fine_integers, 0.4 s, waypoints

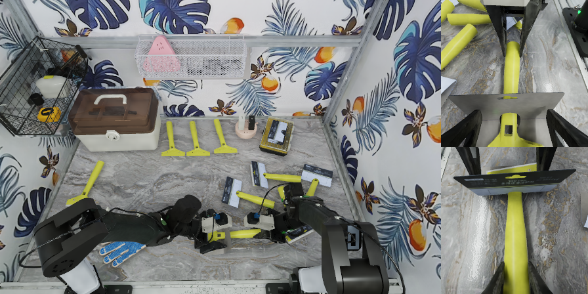R 184 -189 29, 1 67 -75, 100 0 1, 27. L 175 -73 45, 4 -81 -59, -100 -6 1, 77. Camera -128 -61 883, 62 -1 -78, -1 -100 0
18371,-18854,2945,-17936,-18048,-6968,2683,17491,-7283,4520,17121,-16020,8612,7750

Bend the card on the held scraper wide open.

18361,-19039,2653,-17972,-18060,-6953,0,17991,-6214,3361,18680,-17026,7305,7826
